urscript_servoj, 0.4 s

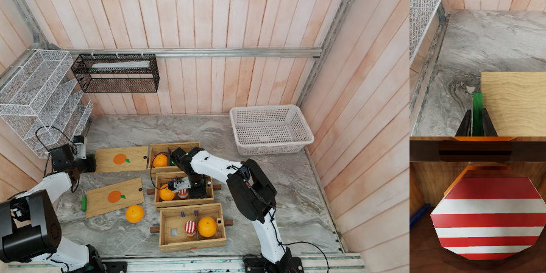R joints 44 120 90 -63 4 -49, 281 -48 33, 1 -8 -100, 100 6 0, 63. L joints 20 88 47 1 12 11, 408 413 103, 77 6 -64, 6 -100 -2, 11. Camera -119 -62 882, 63 -1 -77, -2 -100 0
servoj([0.7746, 2.0936, 1.5688, -1.0988, 0.0704, -0.8554]) # right
rq_move(84) # right
servoj([0.3428, 1.5442, 0.8280, 0.0169, 0.2051, 0.1882]) # left
rq_move(226) # left

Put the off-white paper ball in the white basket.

servoj([0.7698, 2.0959, 1.5570, -1.0850, 0.0679, -0.8519]) # right
rq_move(81) # right
rq_move(243) # left
